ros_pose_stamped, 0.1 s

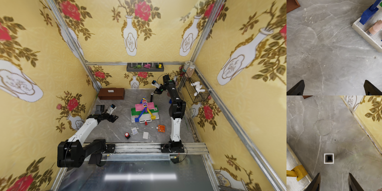R 512 -190 209, 36 51 -78, 86 -51 6, 44. L 270 242 119, 50 -36 -79, -56 -83 2, 90. Camera -134 -53 893, 65 0 -76, 0 -100 -1
right_pose: {position: {x: 0.5124, y: -0.1901, z: 0.2090}, orientation: {x: -0.817, y: -0.473, z: -0.299, w: 0.137}}
right_gripper: {position: 0.0441}
left_pose: {position: {x: 0.2700, y: 0.2423, z: 0.1190}, orientation: {x: 0.905, y: -0.275, z: 0.308, w: 0.104}}
left_gripper: {position: 0.0899}

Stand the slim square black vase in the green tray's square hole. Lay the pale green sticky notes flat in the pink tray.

right_pose: {position: {x: 0.5061, y: -0.1854, z: 0.1883}, orientation: {x: -0.820, y: -0.477, z: -0.271, w: 0.161}}
right_gripper: {position: 0.0442}
left_pose: {position: {x: 0.2666, y: 0.2869, z: 0.1149}, orientation: {x: 0.926, y: -0.169, z: 0.332, w: 0.059}}
left_gripper: {position: 0.0895}
